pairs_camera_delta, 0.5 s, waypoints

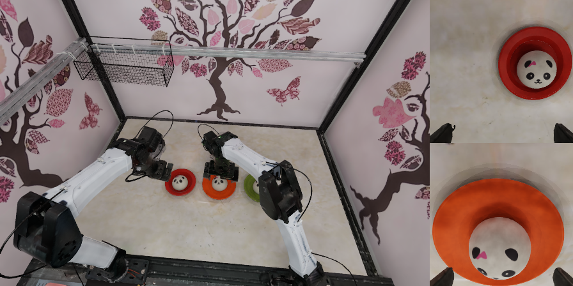R 25 156 843, -1 64 76, 99 11 -8, 92. L -223 120 770, 5 40 91, 98 16 -13, 93. Camera 805, 1 -65 -76

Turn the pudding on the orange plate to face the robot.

R: position x=+19 y=-17 z=-66 rotation rx=+13.4 ry=-29.5 rz=-30.4 grip=+1 | L: grip=+1
